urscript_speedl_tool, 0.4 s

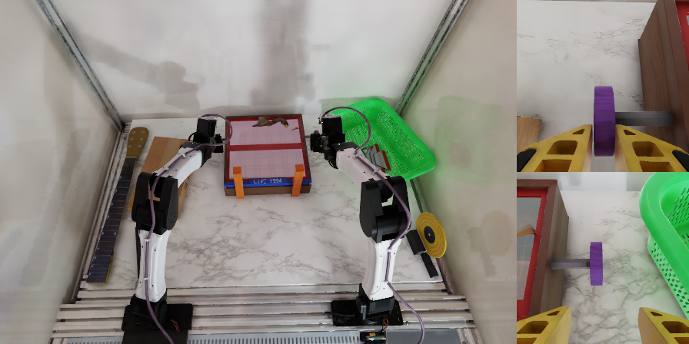R 224 875 674, 1 69 73, 100 -3 2, 44. L -188 910 703, -1 69 73, 100 -1 1, 12. Camera 986, -1 85 52, 100 1 0

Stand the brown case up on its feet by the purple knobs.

speedl(in_tool([0.000, 0.000, -0.001, 0.00, 0.01, 0.00]), a=5) # right
rq_move(133) # right
speedl(in_tool([0.000, 0.000, 0.000, 0.00, 0.00, 0.00]), a=5) # left
rq_move(255) # left
